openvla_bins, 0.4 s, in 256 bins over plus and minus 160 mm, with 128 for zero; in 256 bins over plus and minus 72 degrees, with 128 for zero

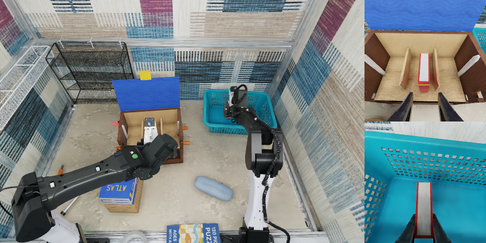R 251 -64 1064, 1 -14 99, 100 -3 -1, 20. L -108 67 782, -8 -36 93, 100 -7 6, 34. Camera 876, 0 -63 -78

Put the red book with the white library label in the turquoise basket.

128 136 133 126 128 128 0 129 128 129 128 128 128 98
